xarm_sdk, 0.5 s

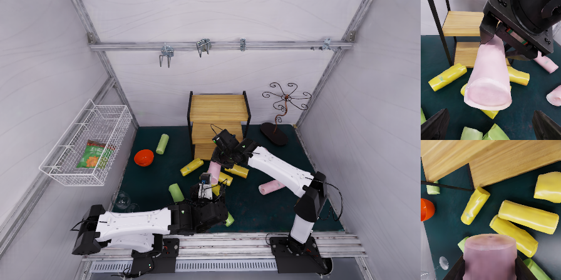R 324 27 220, 43 34 -84, -24 -85 -46, 45. L 182 60 236, 90 -22 -37, -20 -98 10, 88. Camera -133 60 892, 65 0 -76, -1 -100 -1
right.set_servo_cartesian([323.6, 27.3, 220.1, -151.1, -16.5, -24.5])
right.set_gripper_position(416)
left.set_servo_cartesian([182.1, 60.0, 236.2, 164.8, -67.5, 2.7])
left.set_gripper_position(808)

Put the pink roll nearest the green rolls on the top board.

right.set_servo_cartesian([323.5, 27.2, 219.8, -151.1, -16.5, -24.5])
right.set_gripper_position(0)
left.set_servo_cartesian([232.8, 52.0, 231.9, 163.0, -69.1, 1.6])
left.set_gripper_position(771)
